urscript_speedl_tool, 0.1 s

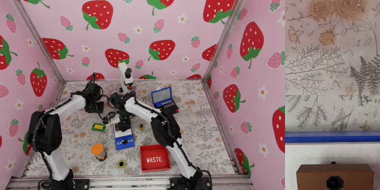R -124 818 444, -19 98 -5, -22 1 97, 61. L -282 801 546, 1 94 34, 100 0 -4, 43. Camera 884, 0 77 64, 100 1 0

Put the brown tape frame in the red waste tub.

speedl(in_tool([-0.001, -0.014, -0.002, 0.06, -0.01, 0.00]), a=5) # right
rq_move(197) # right
speedl(in_tool([0.000, 0.000, 0.000, 0.00, 0.00, 0.00]), a=5) # left
rq_move(138) # left
